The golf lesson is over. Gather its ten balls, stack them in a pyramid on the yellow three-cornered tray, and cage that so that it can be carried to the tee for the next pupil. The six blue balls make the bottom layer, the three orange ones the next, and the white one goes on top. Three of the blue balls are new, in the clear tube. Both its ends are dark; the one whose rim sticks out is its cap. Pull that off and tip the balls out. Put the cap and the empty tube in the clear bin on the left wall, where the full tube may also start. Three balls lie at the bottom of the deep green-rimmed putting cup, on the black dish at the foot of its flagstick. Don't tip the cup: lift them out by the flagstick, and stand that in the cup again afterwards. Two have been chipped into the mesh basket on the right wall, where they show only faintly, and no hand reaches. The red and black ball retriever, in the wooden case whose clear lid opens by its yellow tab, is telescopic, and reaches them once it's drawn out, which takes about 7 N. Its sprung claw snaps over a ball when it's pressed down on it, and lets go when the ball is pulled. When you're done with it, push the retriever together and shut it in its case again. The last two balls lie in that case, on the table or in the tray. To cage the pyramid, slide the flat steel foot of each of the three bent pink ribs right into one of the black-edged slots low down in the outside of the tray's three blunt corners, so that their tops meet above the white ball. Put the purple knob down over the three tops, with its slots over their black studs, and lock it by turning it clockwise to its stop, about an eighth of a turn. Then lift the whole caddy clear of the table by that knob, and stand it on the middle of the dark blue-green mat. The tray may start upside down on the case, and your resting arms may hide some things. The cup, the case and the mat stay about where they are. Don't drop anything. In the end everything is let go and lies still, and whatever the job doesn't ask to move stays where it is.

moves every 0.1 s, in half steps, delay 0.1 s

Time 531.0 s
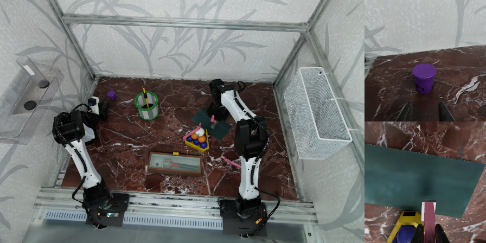C560 R547727390500600504586502450011 L398734424530509595595500470030

R475528520492502499490
R477528520492502499490
R481526517494502498490
R485526511494502498490
R490524501494502498490
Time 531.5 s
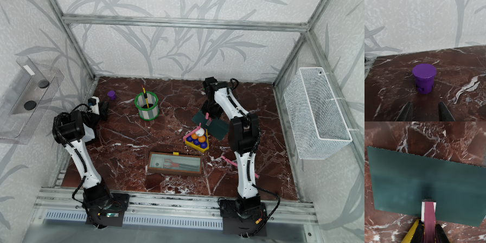C560 R542730393500600503587502451011 L398734424530509595595500470030

R492522495494502498490
R493524490494502498490
R493526486494502498490
R495526486494502498490
R496518494
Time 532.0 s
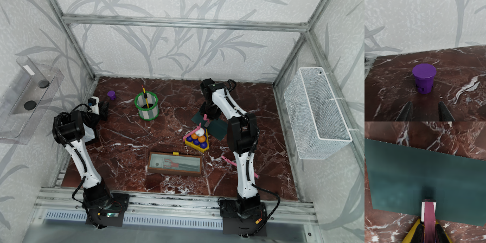C560 R541732391501600500587500451011 L398734424530509595595500470030

R498510502
R498506506
R500508504
R500506504
R500506504
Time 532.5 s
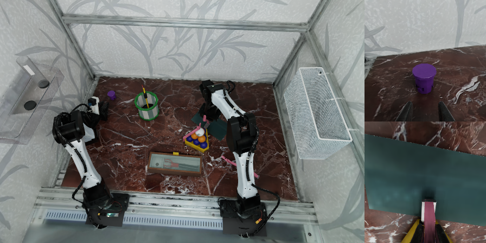C560 R541733391501600500587500451011 L398734424530509595595500470030

R500506502
R500506502
R500506502
R500506502
R500506502
R500506502
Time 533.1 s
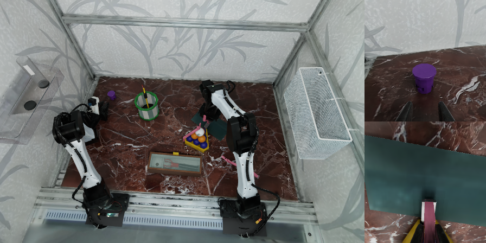C560 R541733391501600500587500450011 L398734424530509595595500470030

hold
hold
R500496504
R500496502
hold
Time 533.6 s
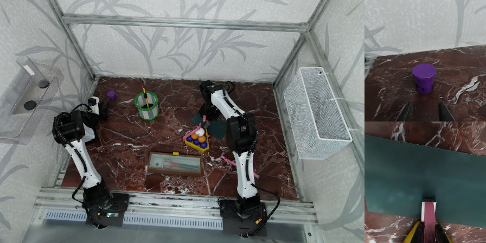C560 R541733391501600500587499450011 L398734424530509595595500470030

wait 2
R496500496
R491498493500496500490
R489500487
R487500481
R488500477
R490496477
R490494475
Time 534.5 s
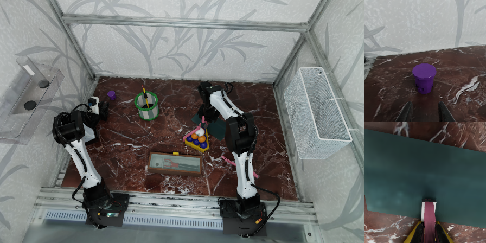C560 R539735390501600501587499451011 L398734424530509595595500470030

R488496473
R486498469
R486500467
R483502463494498502490
R483502459492498505490
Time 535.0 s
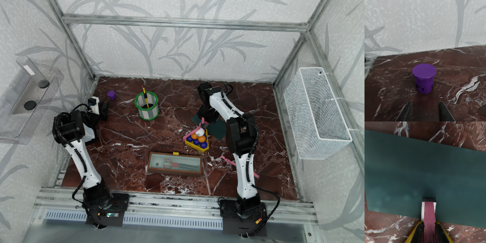C560 R539734390502600504587500451011 L398734424530509595595500470030

R483502461490498505490
R483504461488498505490
R483504461488498505490
R483504461488498505490
R483504463488498505490
R483502463488498505490
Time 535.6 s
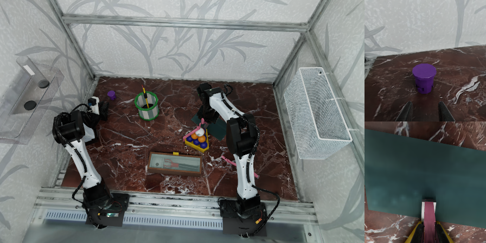C560 R539734390502600505587500450011 L398734424530509595595500470030

R485504465488498505490
R490502471488498503490
R492504474490498503490
R494504478490498503490
R497504482492498501490
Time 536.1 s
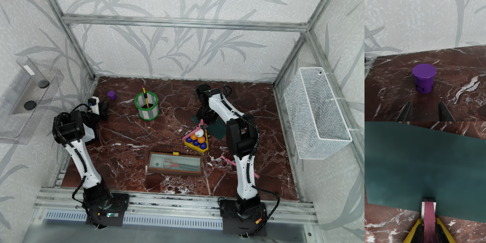C560 R537734387501600503587501451010 L398734424530509595595500470030

R499504486492498501490
R501504490
R504504500
R513504515506502496490
R513502517506502496490
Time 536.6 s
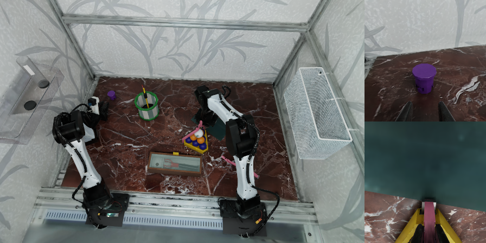C560 R535734383499600497588500452011 L398734424530509595595500470030

R513502517506502496490
R513504515506502496490
R509502515506500496490
R507502514506500498490
R507502514506500498490
R505502508502500498514
R502502502500500500507
R500502498500500500505
hold
R498494502
R498492504
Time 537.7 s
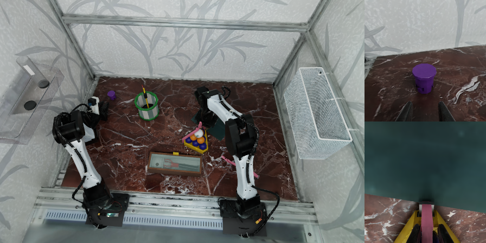C560 R536736383500600496588498452017 L398734424530509595595500470030

R498492504
R498492504
R498492504
R498492504
R498492504
R498492504
R498492504
R498492504
R498492504
R498494504
R498494502
R498494502
R498494502
R498494500
R498494500
R498496500
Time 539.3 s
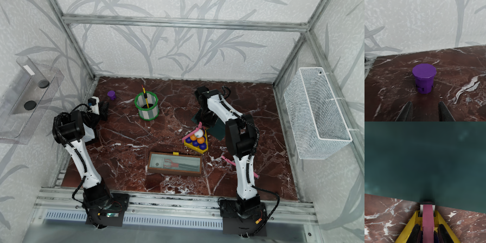C560 R535735383499600497588499452017 L398734424530509595595500470030

hold
hold
R500500500500500500482
R500500500500500500482
R500500498498500500490
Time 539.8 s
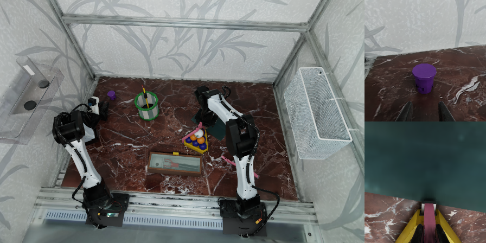C560 R535735383499600497588500452011 L398734424530509595595500470030

R500500498500500500490
R500500500500500500490
R497502492498500500490
R495504488496500500490
R495506484494500502490
R493506480
R490506477
R490506473
R492506478
R494506478
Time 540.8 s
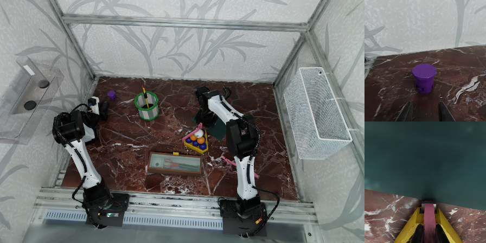C560 R535735382497600498588502452011 L398734424530509595595500470030

R495506480494502498490
R495506480494502498490
R495506480494502498490
R495506480494500498490
R495506480494500496490
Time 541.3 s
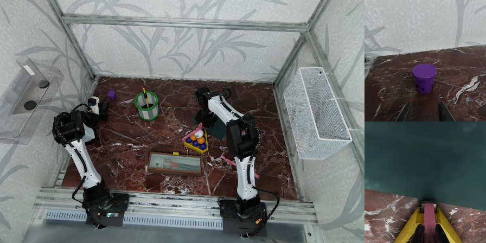C560 R535735382497600498588502452011 L398734424530509595595500470030

R495506482492500499490
R497506484492500499490
R497506484492500501490
R497504486492500501490
R497504488494498500490
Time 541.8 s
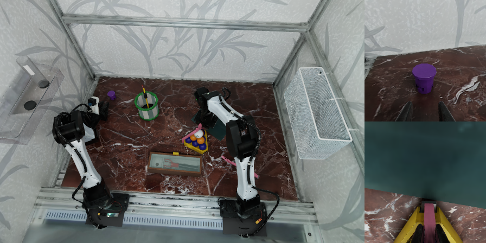C560 R535735381498600498587500451011 L398734424530509595595500470030

R499504490
R499504492
R500504494
R500504496
R500504498
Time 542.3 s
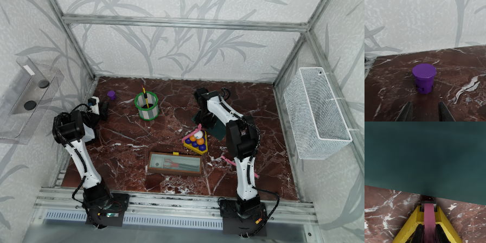C560 R534735380498600496587500451011 L398734424530509595595500470030

R500504500
R502504500
R502504500
R500504500
R502504500
R502504500
hold
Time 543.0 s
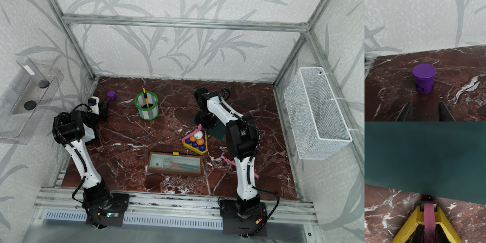C560 R534735380498600496588500452011 L398734424530509595595500470030

hold
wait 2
R500502502500502500518
R500502502500502500518
R500502502500502500514
R500500506
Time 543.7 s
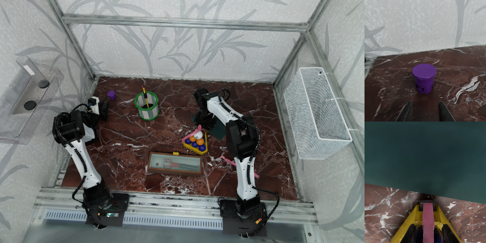C560 R534735379498600495588499452027 L398734424530509595595500470030

R500500506
R500500506
R503472510
R505444512
R507418514
R509402519504500500500
R530422504502486496500
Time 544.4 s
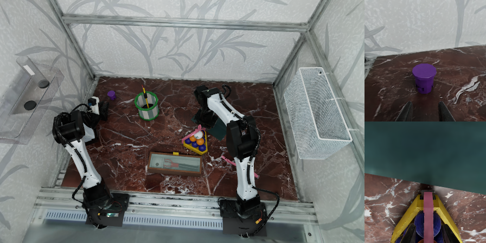C560 R533726379497600493588500452027 L398734424530509595595500470030

R549448482496470494500
R566476463491458493500
R573480461494452494500
R571474459496448496500
R565474455498446496500
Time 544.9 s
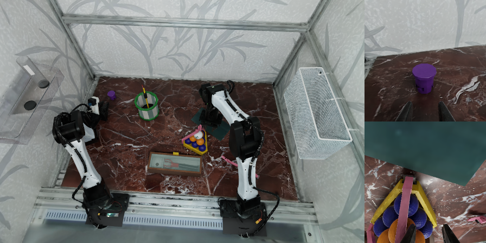C560 R542724370501598480596493472027 L398734424530509595595500470030

R561474462500444496500
R561476462502444496500
R564478463502444496500
R563482461502444496500
R564482463502446498500
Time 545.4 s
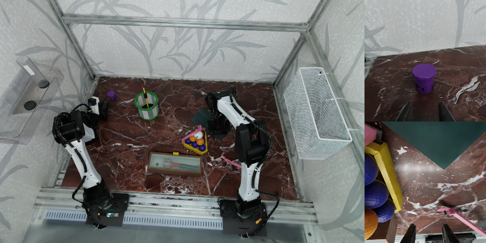C560 R551725357509595471600492505027 L398734424530509595595500470030

R564484465502446498500
R564484465502446498500
R562486466502444498500
R560488468502444498500
R560490470504444498500
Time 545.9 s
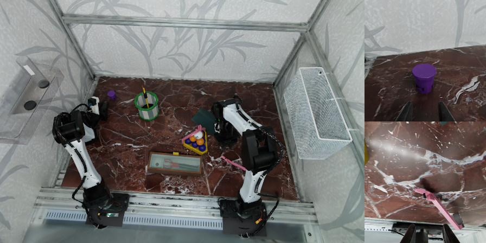C560 R561725343518592465593495537027 L398734424530509595595500470030

R560492470504444498500
R560492468504444498500
R545490491508458497500
R544490495508462497500
R542494499508464497500
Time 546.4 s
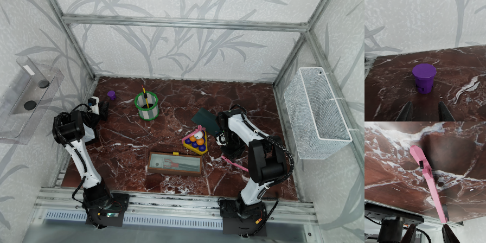C560 R569725333528590465579499562027 L398734424530509595595500470030

R543494489506466498500
R532492502510474497500
R529490508512478497500
R527494510512480497500
R527494506510482497500
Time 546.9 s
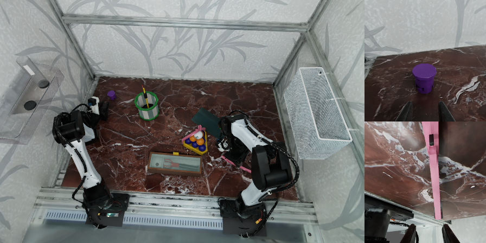C560 R573725328533588466568503573027 L398734424530509595595500470030

R527492506510482497500
R525492508510484497500
R525492508512484497500
R525494508512486497500
R521492511512488497500
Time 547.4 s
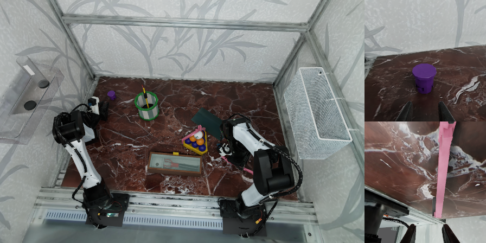C560 R576726324536587467561505579027 L398734424530509595595500470030

R517492517512492497500
R514492521514494497500
R514494521514496497500
R514494521514498497500
R511492519514498497500
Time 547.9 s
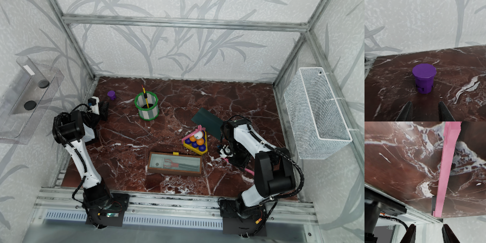C560 R577726324537587468559504581027 L398734424530509595595500470030

R509492517512498497500
R505496512508498497500
R503498508
R502500506
hold
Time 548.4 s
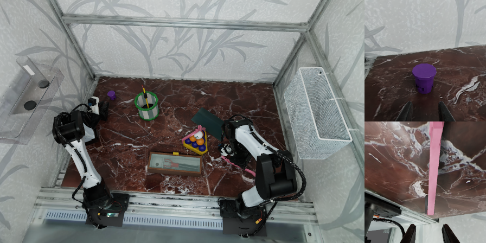C560 R578725326538588473558500582027 L398734424530509595595500470030

hold
hold
hold
R506518498
R512532495
R516544493
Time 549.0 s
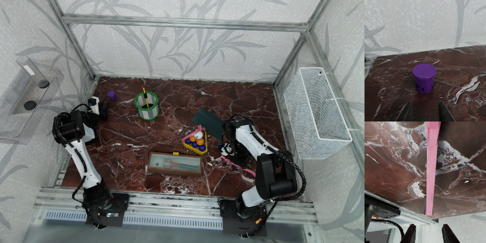C560 R579726326538589474558499581027 L398734424530509595595500470030

R516542493500502500500
R510534497
R508530497
R508528495
R507526491
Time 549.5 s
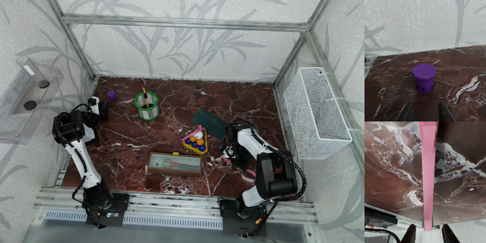C560 R581732326537589475559498581027 L398734424530509595595500470030

R509526491
R507526491
R507526489
R505520492
R503514492
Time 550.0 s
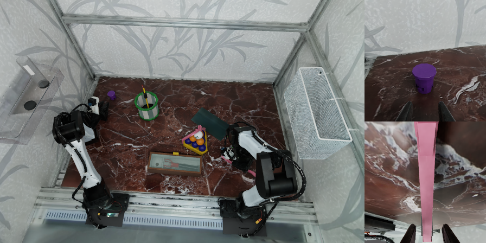C560 R582735325537589475559498581027 L398734424530509595595500470030

R504510494
R501510492494498500500
R501510490494498500500
R501510490494500498500
R501508490
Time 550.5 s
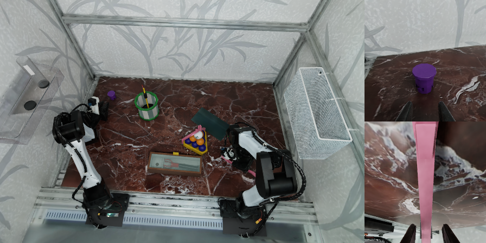C560 R582736325538589475559498581027 L398734424530509595595500470030

R502504494
hold
hold
hold
R500500500500500500472
R500500500500500500472
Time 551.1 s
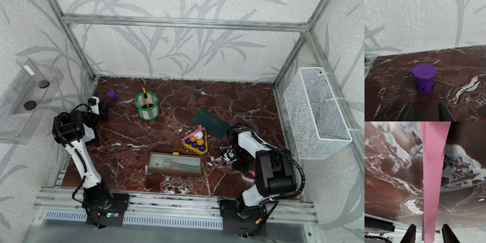C560 R583736324538589473559499581009 L398734424530509595595500470030

R500500500500500500490
R500500500500500500492
R500500500500500500491
R500500500500500500491
R498466500502500502491
R496434502504502506491
R487426509515504515491
R477430518524506526491
R467448514527504534491
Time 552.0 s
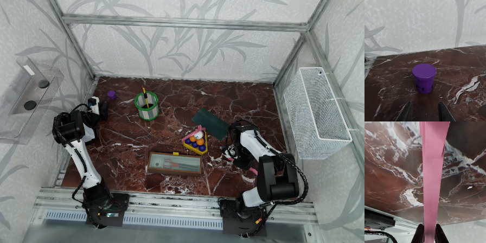C560 R582729327534592480561495579009 L398734424530509595595500470030

R459458517527504540491
R450458526531502542491
R444456536535502544491
R439460546539502543491
R438464553541504545491
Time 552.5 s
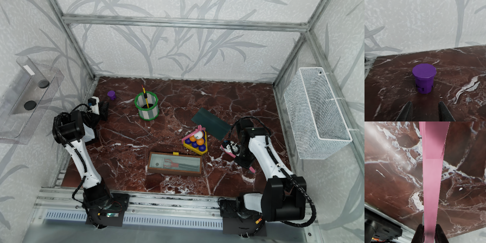C560 R576723328513599495565495576009 L398734424530509595595500470030

R436470559543504545491
R436476561545506547491
R436484557545506547491
R438490555545506547491
R438488557546506549491
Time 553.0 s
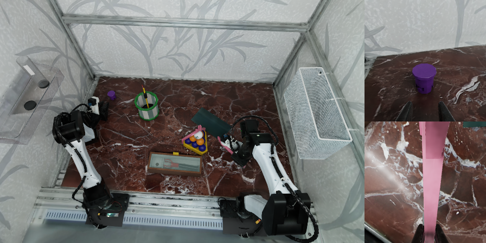C560 R567722334490598516569495572009 L398734424530509595595500470030

R438484563548508549491
R440482562550508549491
R444482562552506550491
R450480558552506550491
R454478557554504550491
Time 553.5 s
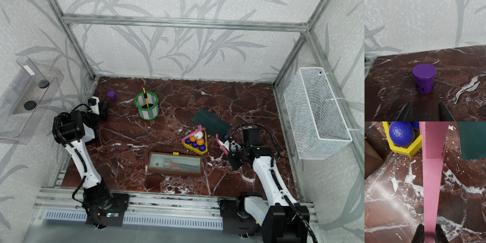C560 R559726338469588535574499567009 L398734424530509595595500470030

R460482553545502541491
R467482548538498529491
R475480546532496522491
R481480541529496516491
R485484537525498514491
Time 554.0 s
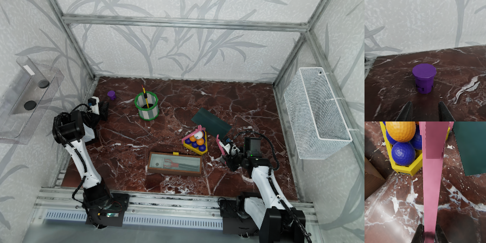C560 R556730342458577548576501565009 L398734424530509595595500470030

R486484531521498513491
R490490525517498509491
R491496519513498507491
R493502515511498507491
R493502511506498506491
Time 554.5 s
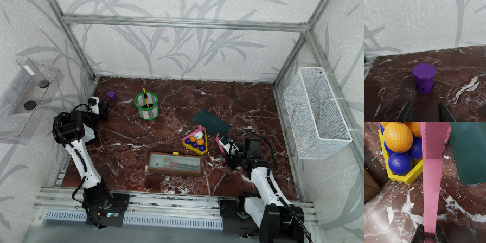C560 R555731344456573552576499565009 L398734424530509595595500470030

R494502506504498506491
R496500502
hold
hold
hold
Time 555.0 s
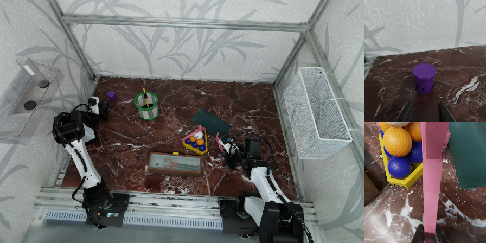C560 R555731345454571553575500566009 L398734424530509595595500470030

hold
hold
hold
hold
R498500498500500500517
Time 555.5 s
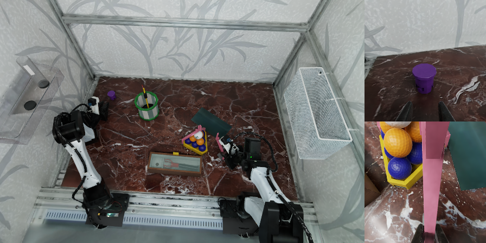C560 R554731345454571553575500566010 L398734424530509595595500470030

R498500498500500500517
R498500500500500500514
R501490508
R501486514
R501486512
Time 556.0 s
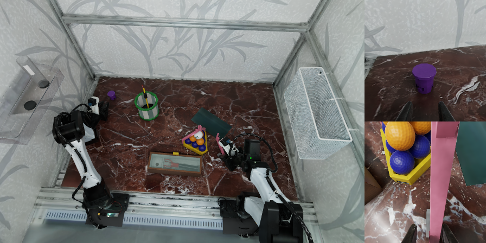C560 R554733343453572551575502566025 L398734424530509595595500470030

R501490512
R505494514
R505494512
R503496510
R503494510
R503494508
R503496508
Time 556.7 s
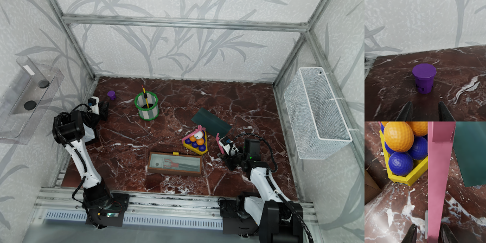C560 R554732344454572552575501566025 L398734424530509595595500470030

R503494508
R502496506
R502496504
R500496504
hold
